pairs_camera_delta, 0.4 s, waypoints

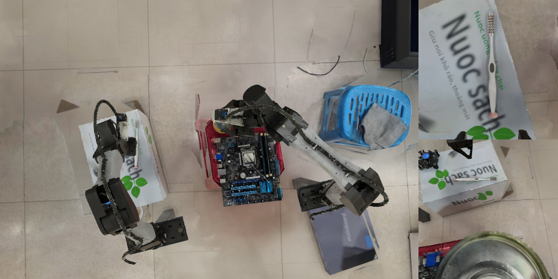R 48 -59 1151, -71 2 70, 3 -100 6, 63. L -304 15 1396, 1 -12 99, 100 2 0, 38. Camera 1794, 0 -4 -100

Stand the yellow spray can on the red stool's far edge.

R: position x=+1 y=+4 z=+17 rotation rx=+0.0 ry=-0.3 rz=-0.1 grip=-10 | L: position x=+0 y=+0 z=+0 rotation rx=-0.1 ry=+0.0 rz=+0.0 grip=-1
